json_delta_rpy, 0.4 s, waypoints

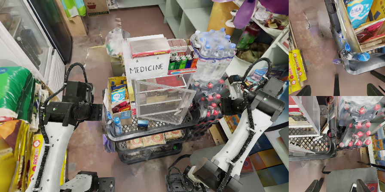R 257 -366 331, 59 3 -81, 8 -100 2, 51. L 265 200 283, 48 -5 -87, -9 -100 1, 73. Camera -84 -4 901, 57 -3 -82, -4 -100 1

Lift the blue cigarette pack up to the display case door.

{"right": {"position": {"x": -3.6, "y": 30.0, "z": 32.9}, "rotation": {"roll": -2.9, "pitch": -13.8, "yaw": 9.0}, "grip": 0.53}, "left": {"position": {"x": -4.8, "y": -53.3, "z": -9.9}, "rotation": {"roll": -0.7, "pitch": -3.5, "yaw": 3.0}, "grip": 0.77}}
